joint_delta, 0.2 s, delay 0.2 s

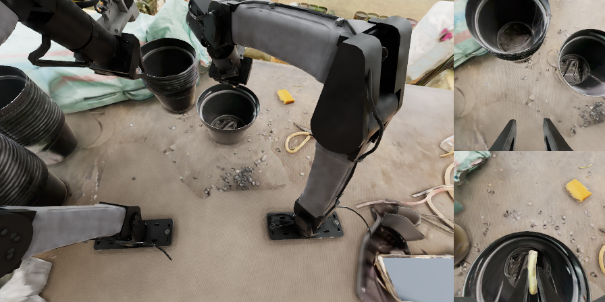R joints 35 104 97 -62 30 51, 385 -60 194, 52 -24 -82, -38 -93 3, 10. L joints -12 73 94 -77 3 3, 281 169 301, 53 -14 -83, -26 -96 0, 30. Camera -85 -7 555, 52 -4 -85, -5 -100 1

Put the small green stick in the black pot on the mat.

R502500500506508507490 L500500500500500500499
